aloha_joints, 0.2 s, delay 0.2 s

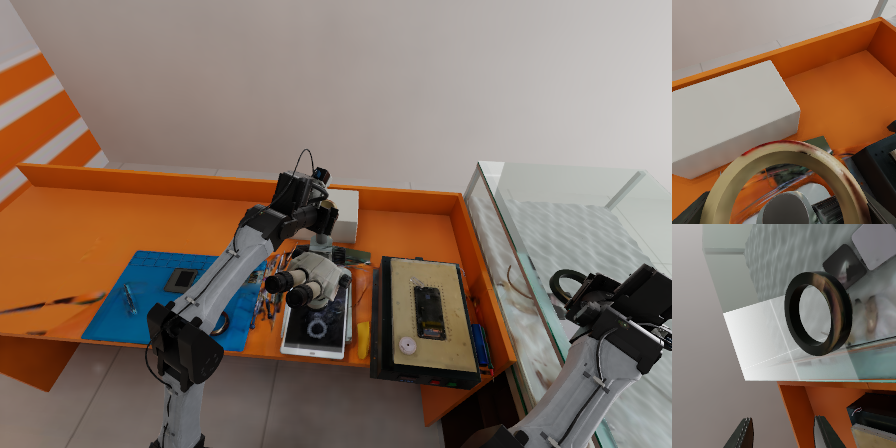R joints -47 84 92 -42 -11 84, 312 -549 347, 69 -48 -54, -44 31 -84, 36. L joints -24 118 125 -41 1 0, 528 17 309, 75 -35 -56, -42 -91 0, 81. Camera -42 -39 875, 68 2 -73, 7 -100 3
[-0.426, 2.056, 2.186, -0.722, 0.010, 0.006, 0.88, -0.819, 1.459, 1.607, -0.732, -0.186, 1.458, 0.39]

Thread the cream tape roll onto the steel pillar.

[-0.425, 2.045, 2.175, -0.715, 0.008, 0.007, 0.58, -0.819, 1.459, 1.607, -0.732, -0.186, 1.458, 0.39]
